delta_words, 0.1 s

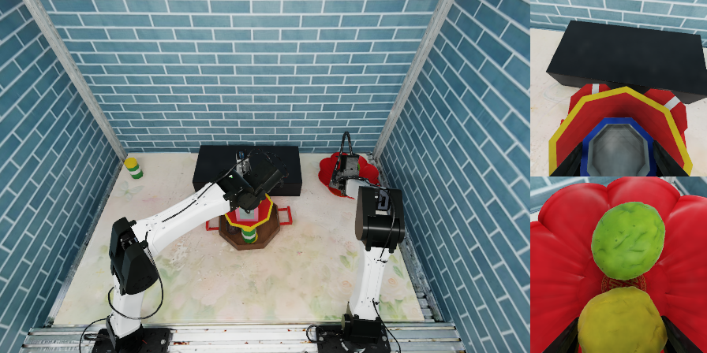R 335 843 674, 26 73 64, 93 1 -38, 67. L -55 650 499, -12 68 72, 98 -2 17, 55. Camera 890, 1 77 64, 100 -1 0

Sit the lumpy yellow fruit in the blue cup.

R left 1 up 23 away 1 tipaway 1 close 21 L close 12
